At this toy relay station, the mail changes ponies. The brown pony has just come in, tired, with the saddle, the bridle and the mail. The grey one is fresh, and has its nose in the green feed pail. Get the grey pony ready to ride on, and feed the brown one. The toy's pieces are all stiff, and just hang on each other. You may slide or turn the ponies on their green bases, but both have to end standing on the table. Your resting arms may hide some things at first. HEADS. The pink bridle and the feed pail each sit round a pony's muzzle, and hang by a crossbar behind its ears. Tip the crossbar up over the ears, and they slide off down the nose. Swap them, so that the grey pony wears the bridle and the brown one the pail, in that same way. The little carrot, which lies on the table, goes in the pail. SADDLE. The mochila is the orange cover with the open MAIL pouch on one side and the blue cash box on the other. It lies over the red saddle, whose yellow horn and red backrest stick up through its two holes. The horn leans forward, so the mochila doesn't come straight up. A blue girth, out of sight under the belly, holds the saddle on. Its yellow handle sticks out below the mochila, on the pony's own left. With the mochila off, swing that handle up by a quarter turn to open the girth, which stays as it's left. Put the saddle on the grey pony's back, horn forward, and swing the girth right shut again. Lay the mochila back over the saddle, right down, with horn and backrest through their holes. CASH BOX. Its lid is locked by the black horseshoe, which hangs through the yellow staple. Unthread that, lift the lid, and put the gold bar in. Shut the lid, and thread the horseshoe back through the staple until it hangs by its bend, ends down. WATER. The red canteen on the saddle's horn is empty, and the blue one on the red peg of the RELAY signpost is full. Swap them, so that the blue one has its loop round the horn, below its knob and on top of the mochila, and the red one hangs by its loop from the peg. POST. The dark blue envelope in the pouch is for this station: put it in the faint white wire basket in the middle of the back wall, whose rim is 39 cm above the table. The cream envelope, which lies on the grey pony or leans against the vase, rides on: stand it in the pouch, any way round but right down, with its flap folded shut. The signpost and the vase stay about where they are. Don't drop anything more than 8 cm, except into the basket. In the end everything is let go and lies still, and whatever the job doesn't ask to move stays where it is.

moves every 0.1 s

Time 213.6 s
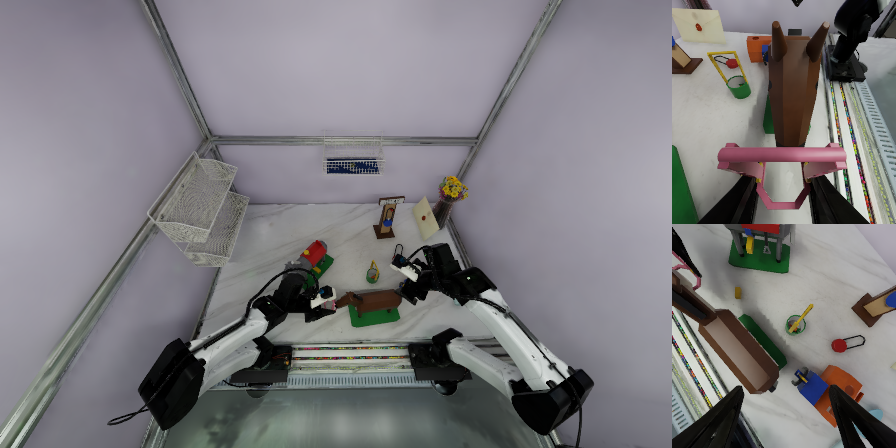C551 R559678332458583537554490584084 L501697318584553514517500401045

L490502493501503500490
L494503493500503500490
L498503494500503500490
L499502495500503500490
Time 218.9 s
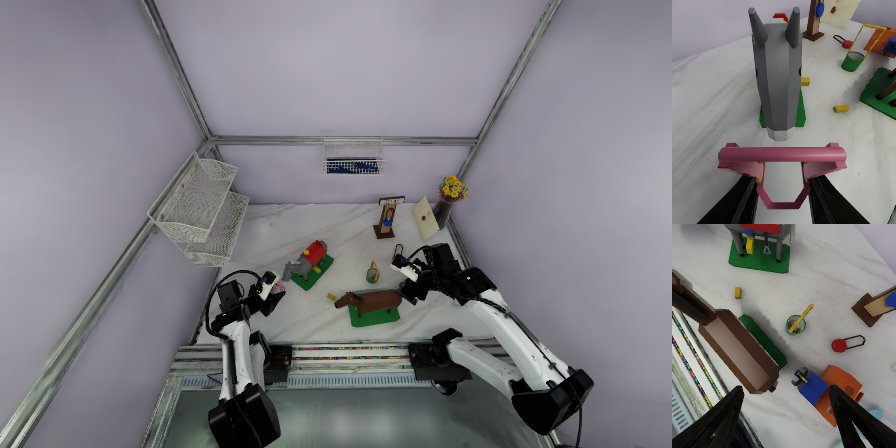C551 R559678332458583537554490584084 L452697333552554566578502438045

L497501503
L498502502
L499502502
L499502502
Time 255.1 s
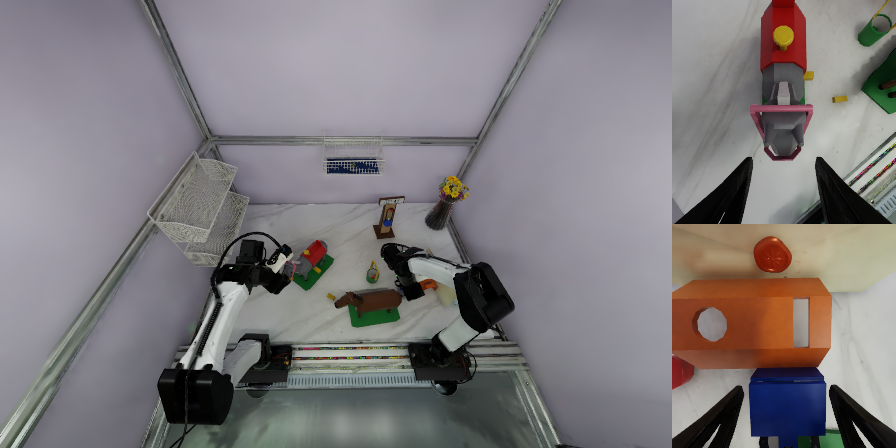C551 R580714342539592509523499403085 L455684339531586540579500438064

hold
R501501499500500501460
R500500500500500501460
R500501499500500501460
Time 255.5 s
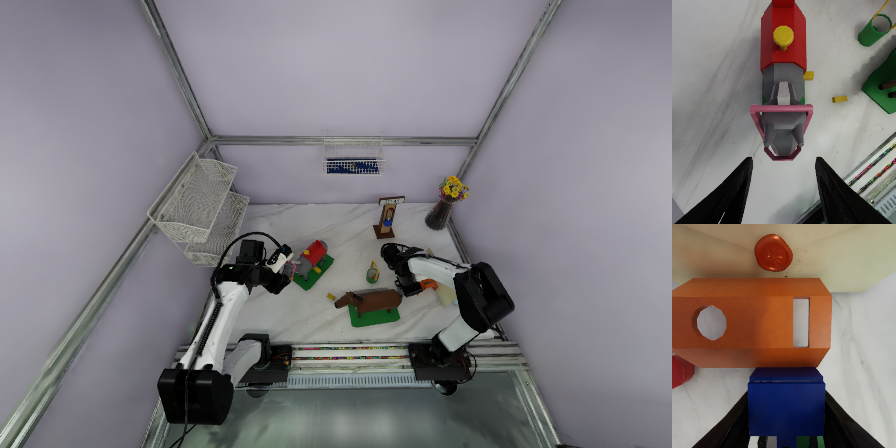C551 R580714343538592509524499403056 L455684339531586540579500438064

R500500499500500501460
R500500499500500501460
R500500499500500500460
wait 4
R499490501501500501490 L497491496
R498480503502500501490 L493482491
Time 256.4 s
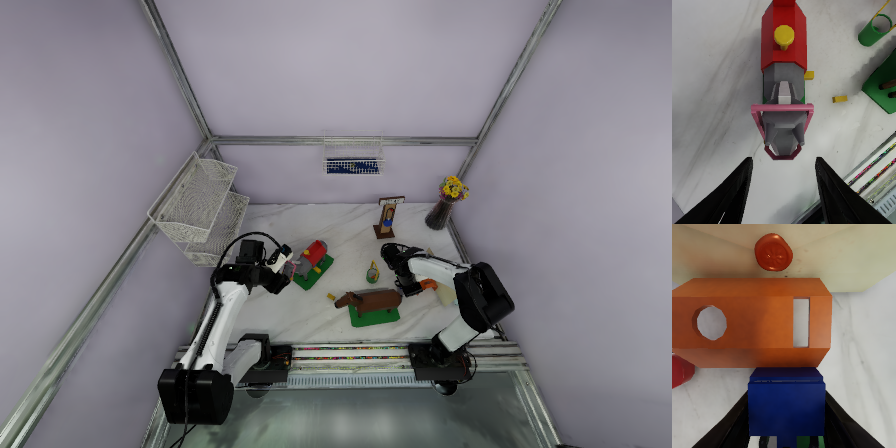C551 R580714343538592509524500403056 L455684339530587540579500439064

R498475503 L489469486
R499472503 L488462480
R502476501 L492467478499503500500
R502476500499499498490 L493470474496504499500
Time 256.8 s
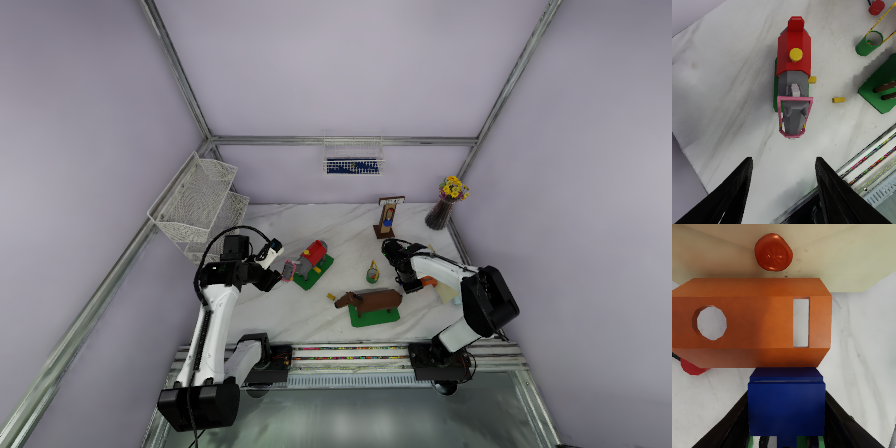C551 R579709344536593511524503403056 L450673338529585545581504441064

R501474501499497497490 L492471472494504499500
R500474503499496497490 L492472475494504499500
R494469510500491495490 L498484480495504499500
R490465516499486494490 L504497483494505498500
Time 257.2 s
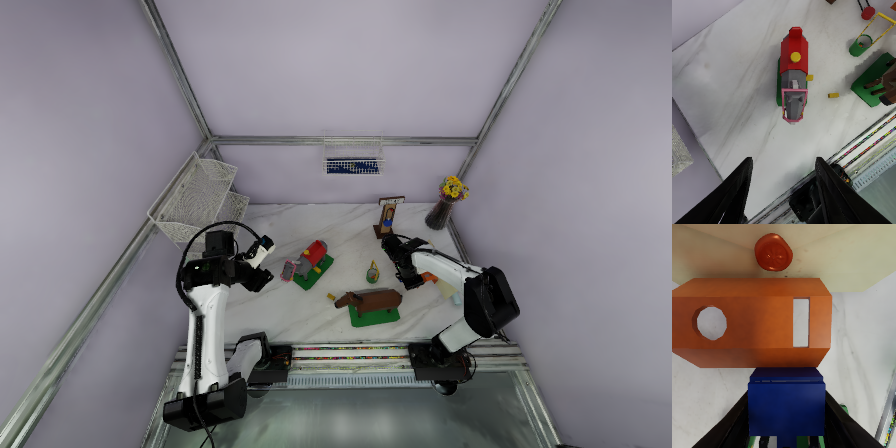C551 R577702346535593512528502404056 L446662332528585544581504441064

R490468516499486494490 L506503487495504498500
R487471517499483493490 L505502491496503498500
R486473515498480492490 L504501494498502498500
R486476514499482492490 L504500495498502498500
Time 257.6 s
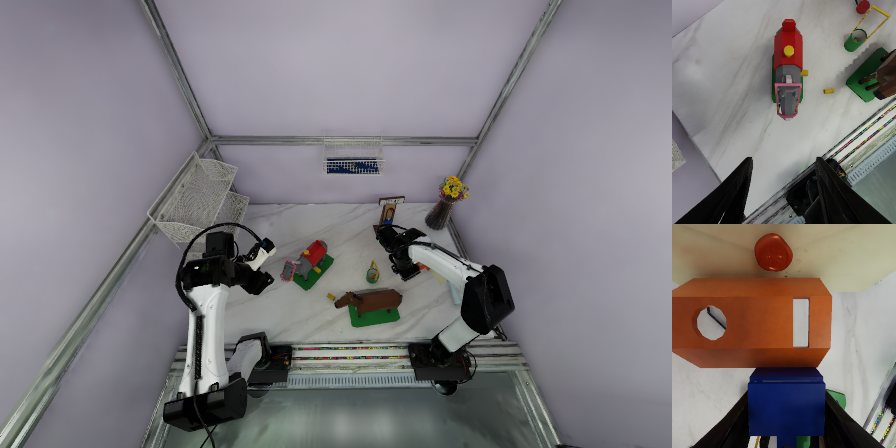C551 R570693352533593518543502410056 L447663331529586541580502440064

R481473517500480494490 L503500496
R479473517500479495490 L503500496
R482477514500482496490 L503500497
R478476513501480497490 L502499498
